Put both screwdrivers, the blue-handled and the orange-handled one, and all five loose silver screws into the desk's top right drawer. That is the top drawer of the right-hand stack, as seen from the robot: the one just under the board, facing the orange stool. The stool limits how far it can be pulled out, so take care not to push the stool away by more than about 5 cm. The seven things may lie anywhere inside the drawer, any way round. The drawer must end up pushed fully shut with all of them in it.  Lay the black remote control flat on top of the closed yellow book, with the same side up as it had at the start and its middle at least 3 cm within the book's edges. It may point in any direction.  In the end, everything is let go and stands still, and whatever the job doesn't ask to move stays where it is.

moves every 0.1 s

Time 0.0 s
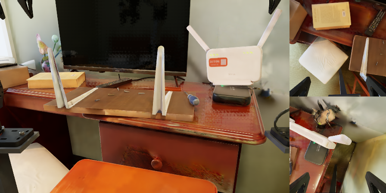C518 R613492425501588548600501497094 L394490431503588548600499495095

R493507496500496496500 L508506511501502500500
R486515492500492492500 L517512521503504500500
R471527482499484487500 L533524536503508500500
R462531476501479483500 L542531546503509500500
R456535471501476481494 L549534554503511499494
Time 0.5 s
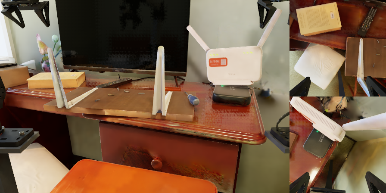C518 R604502419501590543599493512094 L405497437509588547599499484095

R456537470502476481494 L552533557504511499494
R457537470502478482491 L553532558506511498491
R458537471502480484494 L554532557507512498494
R458536471503483486492 L552535555507512498491
R458536470503484488495 L552538555507512498493
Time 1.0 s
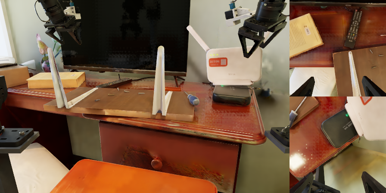C518 R579522401504592540578472557081 L429515459520587545593498463080

R456536467503485489492 L551542553507512498493
R454536466503486491494 L551545552507512498500
R452537463503486492491 L551546550508512497500
R451537461502487493494 L551545550508513497500
R449536460503488494489 L550543550509513496500
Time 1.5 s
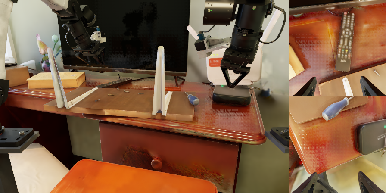C518 R558538383506592539550463579067 L448539475526587542587498450075

R447536459502489495492 L549541550509513496500
R444535460502491497487 L539534539508510496500
R440531462502492498490 L530528529506508497500
R431528470501495500483 L518512518505505497500
R428528476500497500488 L511500513504503498500
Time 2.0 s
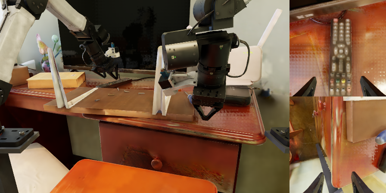C518 R534554367509591541531459586044 L459555485531585542582499442075

R428531490498500499493 L507493509504502498500
R429533499497502497500 L506493507503502498500
R435537511496504497500 L505496505502502498500
R441540520496505497500 L505496504502502499500
R464538522497504496500 L504497504
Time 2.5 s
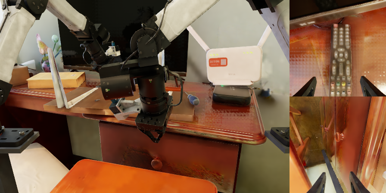C518 R505571370512592537535461585041 L460553486533584544581499441075

R479534519498502496500 L503499503
R495520509498500496500 L502501501
R498509503498499497500 L501503499
L501503499
hold
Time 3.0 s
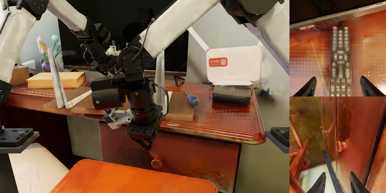C518 R502577373514592535535462585041 L461553487533583544580499441075

hold
hold
R502501500
R504501500
R504501501
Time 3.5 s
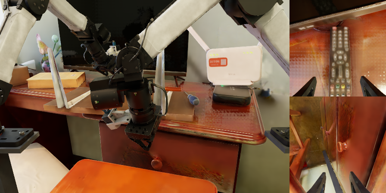C518 R501577373514593535534462586041 L461553487533583544580500441075

R503500501
R502500501
hold
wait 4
R501511506503500501500 L503510501500500499500
R502522512505500501500 L507520502501500499500
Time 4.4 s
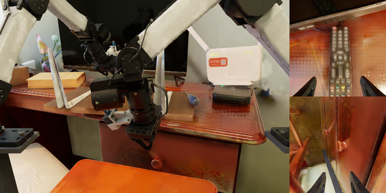C518 R502578373515592535534462586041 L461554487534583545580500440075

R506533518507500500500 L506530501
R509540521508499499500 L504537498
R508539521508499499500 L500529496499499500500
R504536519507499501500 L499517497
R500531516505499502500 L499505499
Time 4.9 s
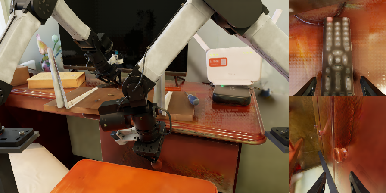C518 R506593379519590539533457584041 L463563487534583544580499440075

R500528512504499502500 L499503499
R500526508504499501500 L498504498
R502526505504499501500 L498504497
R502518504503499500500 L498503497
R501509504503499501500 L499501498
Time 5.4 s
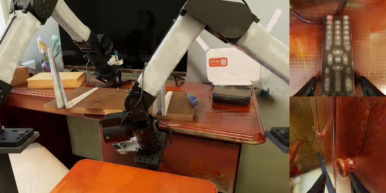C518 R507601381519589540533455583041 L463564487534583544580499440075

R499506496499499502500
R497505489496500503500 L499498500
R494505481492500504500 L499498499
R492504475489500505500
R489503470486500507500
R486503463483500508500 L499498499
R484502455479500509500
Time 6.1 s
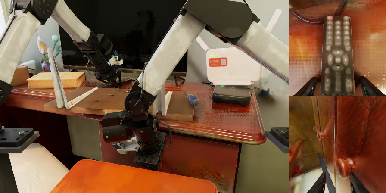C518 R506600380518590538533457584041 L463564487534583545580499441075

R482501450477500510500
R480501446476500511500
R479501443475499511500
R478501442475499511500
R478501441475500512500
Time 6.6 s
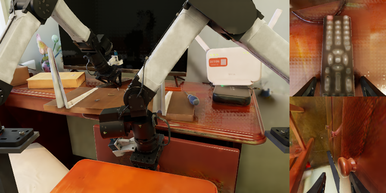C518 R503600372514596526535471589041 L463564487534583545580499441075

R478501442475500511500
R479501443475500511500
R481502451479500510500
R483502455481500509500
R487497465486500507485
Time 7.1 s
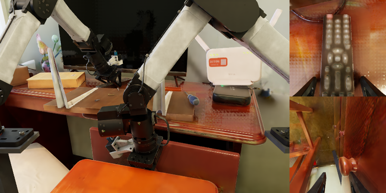C518 R501599368511598519536478591040 L463564486534583544580499441075

R490491474490500506485
R494482483494500504491
R498473494499499502500
R498454498501499502500
R498436501503499502500
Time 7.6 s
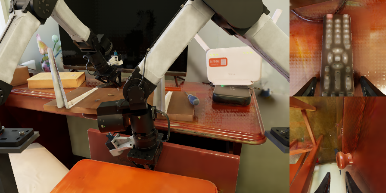C518 R502594366512598515537482591026 L463564486534583544580499441075

R496429503503500503500 L501499501
R496431504503500503500
R508441500503499503494
R521449496503499502494
R543452489504499504492
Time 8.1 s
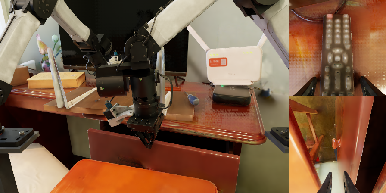C518 R503573366508598516537482591019 L463564486534583544580499441075

R558454483505499507495
R568461482506499510491
R563468486506500514493
R553485499507501516487
R546499509507501516491
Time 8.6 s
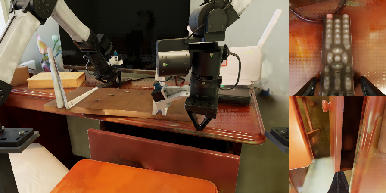C518 R534562361502598521535479591000 L463564486534583544580499441075

R532511517506502512500
R520516520505502510500
R503510515504501509500
R495503510503500508500
R489496505502499508500
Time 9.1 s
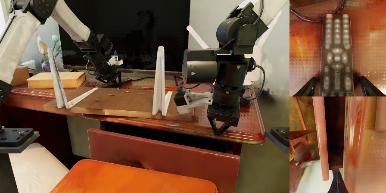C518 R544567365499597524537478590000 L463564486534583544580499440075

R489495504502499508500
R492495503502499506500
R493495503502499506500
R496497502502500504500
R499499502
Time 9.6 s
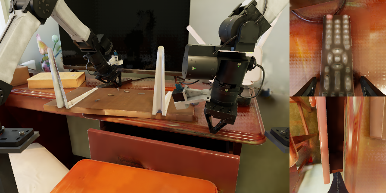C518 R542566365494597525538479590000 L463564486534583544580499440075

hold
hold
hold
hold
hold
R496510499500500501500 L500500501499500500488
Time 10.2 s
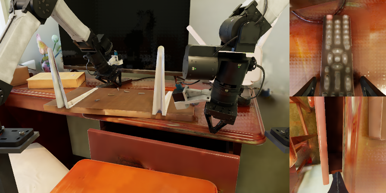C518 R542566366493596526538478590000 L463564486534583544580499440073

R493520499499500503500 L500500501499500500488
R493528500498500503500 L500500501499500500460
R495533501498499502500 L499501501500500501460
R496532501497499501500 L500502500499500500460
R497531501496499501500 L500502500500500500460
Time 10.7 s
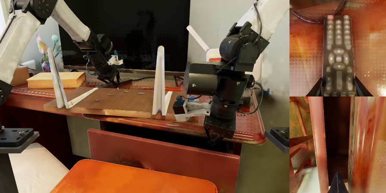C518 R542576367493596526538479590000 L463564486534583544580499441049

R497523499495499501500 L497499500499505501460
R497515497495499501500 L494496500499509501490
R494509491493499502516 L491496498499516501490
R494508486492499502516 L487497498499521500490
R495510481490499502530 L483499497499525499490
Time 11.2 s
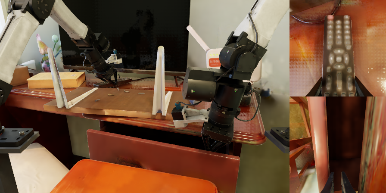C518 R540580365489597521538485591017 L460562486537584539572500431049

R496511481491499501519 L485499497500527498490
R495513480490499501528 L492490495501524498490
R498513482491499500517 L498482494502520497490
R498512482491499500525 L502465492502514497490
R500511484492499499515 L501448492502509497490
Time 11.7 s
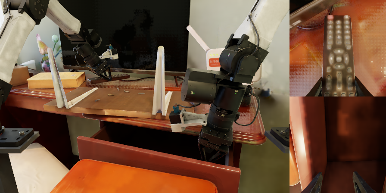C518 R537581359484598512537495593057 L455556487545584532557501418049

R502510487493500498516 L483437490502502498490
R504510491496500497507 L465432488503497498490
R504509492496500497510 L440443487502490500490
R504509492496500497509 L424460487499485501490
R504509492496501497514 L418487495494479501490
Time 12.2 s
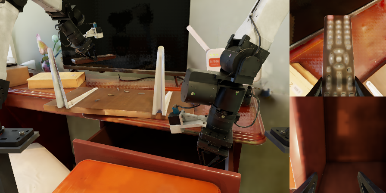C518 R536581357482598511537497593069 L437532486541581542566505425049

R504509491497500496510 L417507505490475501490
R504510491497500496513 L420514522492470499490
R504510492497500496509 L423512536496466497490
R505510493496500496507 L432524539500469496490
R505510494496500496500 L439536534501472495490
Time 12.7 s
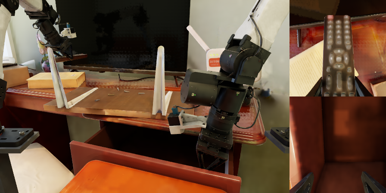C518 R535581356482598511537497593081 L406534496523583550589502455049

R506510495497500496500 L460545523501482496490
R506510495497500496500 L476549515501489497490
R506510497497500496494 L491548506499495498490
R507510499496500496494 L497545503
R507509498496500496500 L497531504
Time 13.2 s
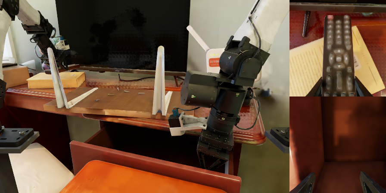C518 R536582356483598510538497593076 L398547499519583552594499467049

R505507498497500497500 L498521504
R504506497498499498500 L498514504
R504506498498499497500 L498514503
R504506498498499497500 L498515501
R504506498498499497500 L498516500
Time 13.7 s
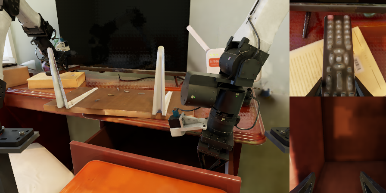C518 R536583355484598509538498593075 L398549500519582554594500467049

R503505498498499498500 L498515499
R502503499 L498511499
L499505499
hold
hold
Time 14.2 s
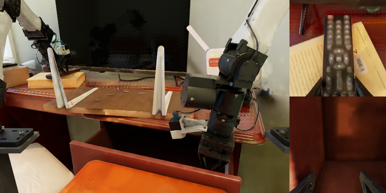C518 R537584355485599507537499593075 L398552500519583553595499467049

hold
hold
R502490502502500499475 L500498500499500500526
R502479504504501498475 L500498500499500500526
R501458504504501499486 L500498500499500500523
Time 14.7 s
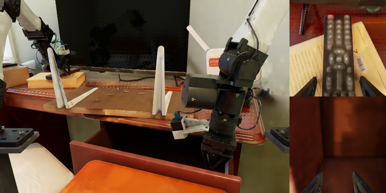C518 R539582355488599508537497593051 L397552500519583553595499468074

R496438503503501501500 L500498500
R497431511502501503500 L500478500501500500500
R506436519502501501500 L500458500502500500500
R519445541502501500500 L500441499
R523449556501499500500 L501428497
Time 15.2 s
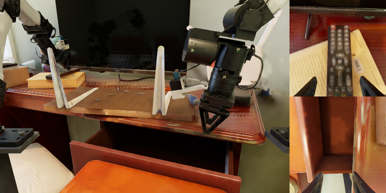C518 R538559365482598510542498591051 L397544502519582553595500468074

R517451567500497502500 L508424487502503502500
R508453568500493504500 L515427477500506504500
R495458567499490504495 L532444460496514510487
R486463567499488503495 L545458449493520515487
R476472567498487502500 L558481439490529519476
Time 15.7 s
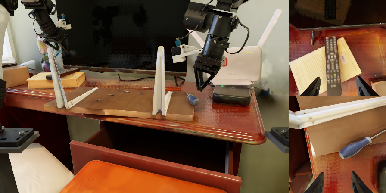C518 R540544398480597512545498589046 L406521494519584552590506457058

R472478568498487502500 L559496434488534521483
R471486568498487501500 L554514432488536521475
R471492569498488501500 L551525434488536520484
R474501568498489501500 L551530436489536518491
R477507568498489501500 L551529439491536516500
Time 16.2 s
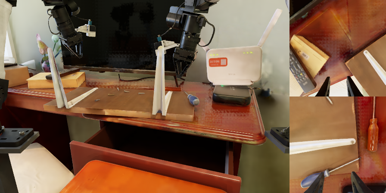C518 R530544431480598509537499593046 L430529471518594529559513420030

R480514567499491502500 L553532440491536514500
R482518567499492502500 L553534441490536512500
R486519550499494502500 L552531442491536510500
R488518535499495502500 L551529442491536508500
R492509512498496502500 L548530444491534507500
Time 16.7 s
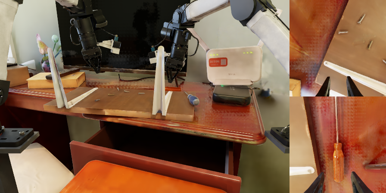C518 R526555457480598509532498595046 L454541449516598510516508402029

R492499502499497503500 L545532447491532506500
R492492496499498503500 L532533457491524505500
R492491496499498503500 L522532465492518504500
R492491496499499503500 L510521477494511503500
R492491497500499503500 L502512486496506502500
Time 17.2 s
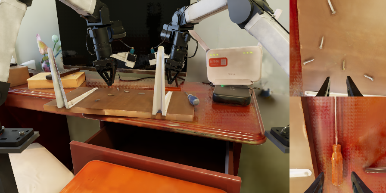C518 R526556457479598507531499595046 L467550436513599501490502401029

R493492498 L499507490497504501500
R496494498 L498507490496503501500
R496494499 L498507489496503501500
R497495499 L498507488496503502500
R498495499 L498506490496503501500
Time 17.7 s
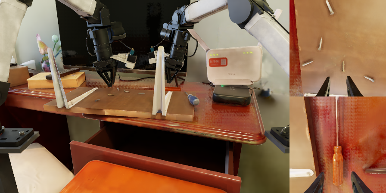C518 R525555457478597507530500595046 L467551436514599500488502401029

R498497499 L499503493497502501500
R499497499 L498502495
R500497500 L499502496
R500497500 L499501497
R500497500
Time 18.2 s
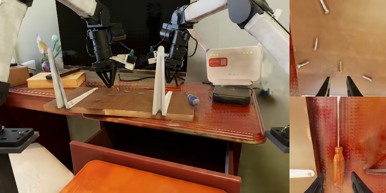C518 R524555457478597507530500595046 L466552435513599498487499401029

R500497501
R501497501
R500497501
R500497500
R500498500
R501499500
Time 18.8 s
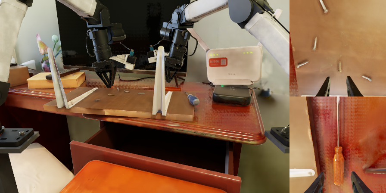C518 R524554457477597507530500595046 L466552435513599497487499401029

hold
R501503500
R501503500
R501503500
R501503500 L499510502501500500500
R501503500 L499519504502500499500
R500503500 L497525501
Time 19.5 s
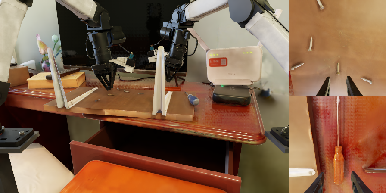C518 R524553457477597507530500595046 L465555433512599496487498401029

R500502500 L498525501501500499500
L501514503
L504505507503500498500
L504502506503500498500
L503502506
L503502506
L503502506
L503502506
L503502506
L503502506
L503502506
L503502505
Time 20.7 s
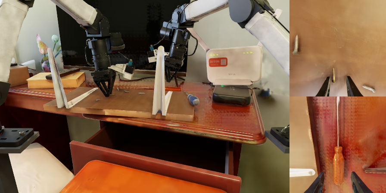C518 R524553457477597508530500595046 L464560432511599495487497401029

L503502505
L502502505
L502502504
L502502503
L502502503
L501502503
L501502503
L501502503
L501502503
L501502503
L501502503
L501502503
L501503503501500500488
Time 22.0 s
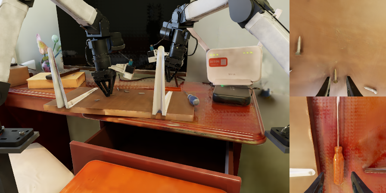C518 R524553457477597508530500595046 L465560433512599497487498401026

L501505503501500500488
L500505501500500500476
L498505498499500501482
L497503495498500502495
L496501494497500502495
L496480493499500501495
L498459493501501499495
